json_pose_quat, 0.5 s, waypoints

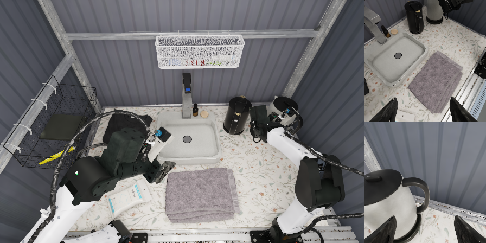R 405 -404 219, 35 -90 -27, -93 -35 -4, 75. L 177 115 355, 50 -59 -63, -76 -65 1, 69. Camera -124 64 888, 64 -1 -77, -2 -100 -1
{"right": {"position": [0.405, -0.404, 0.219], "rotation": [0.329, 0.648, -0.464, 0.507], "gripper": 0.075}, "left": {"position": [0.177, 0.115, 0.355], "rotation": [0.183, 0.820, -0.375, 0.392], "gripper": 0.069}}

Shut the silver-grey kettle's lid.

{"right": {"position": [0.404, -0.403, 0.237], "rotation": [0.316, 0.638, -0.473, 0.519]}, "left": {"rotation": [0.184, 0.820, -0.375, 0.392], "gripper": 0.070}}
